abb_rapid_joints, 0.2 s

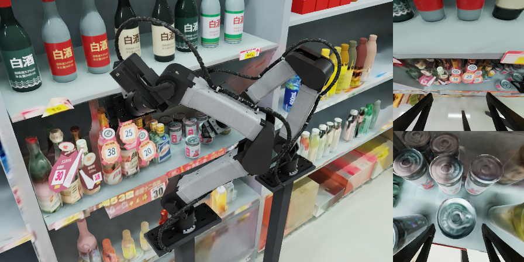R joints 22 76 28 -4 8 9, 301 -118 60, 62 9 -78, 16 -99 1, 80. L joints 43 40 66 -66 34 26, 193 262 325, 84 3 -54, 3 -100 -1, 93. Camera -586 578 777, 69 -49 -54, -58 -81 0
T_ROB_R: MoveAbsJ [21.5,76.1,28.3,-4.1,8.4,9.2], vmax, fine, tool0;
T_ROB_R: g_MoveTo 80.4;
T_ROB_L: MoveAbsJ [42.6,40.0,65.8,-65.8,33.5,25.7], vmax, fine, tool0;
T_ROB_L: g_MoveTo 93.2;

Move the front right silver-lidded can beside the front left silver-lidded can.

T_ROB_R: MoveAbsJ [20.5,83.0,28.4,5.2,6.9,7.8], vmax, fine, tool0;
T_ROB_R: g_MoveTo 80.7;
